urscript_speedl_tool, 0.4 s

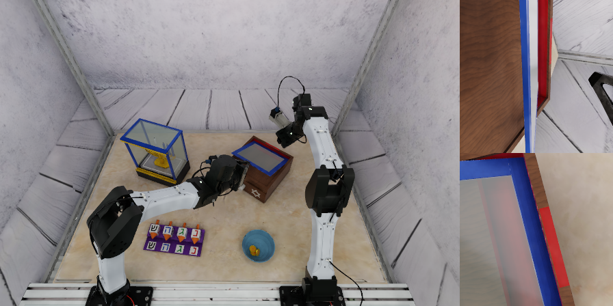R 199 700 663, -30 87 38, 80 1 61, 0. L 56 702 532, 56 41 72, 25 -91 32, 35. Camera 879, 0 76 65, 100 0 0

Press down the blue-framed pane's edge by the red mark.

speedl(in_tool([-0.044, -0.004, 0.111, 0.02, -0.02, 0.00]), a=5) # right
rq_move(255) # right
speedl(in_tool([0.000, 0.000, 0.000, 0.00, 0.00, 0.00]), a=5) # left
rq_move(155) # left
